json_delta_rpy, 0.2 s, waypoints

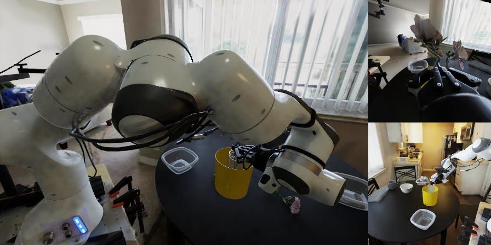R 570 -116 224, 6 99 -15, 100 -5 3, 5. Camera 59 -512 608, 51 76 -40, 83 -56 0

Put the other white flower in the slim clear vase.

{"arm": {"position": {"x": 2.0, "y": 0.4, "z": -5.8}, "rotation": {"roll": 0.1, "pitch": 0.0, "yaw": 0.9}, "grip": 0.32}}
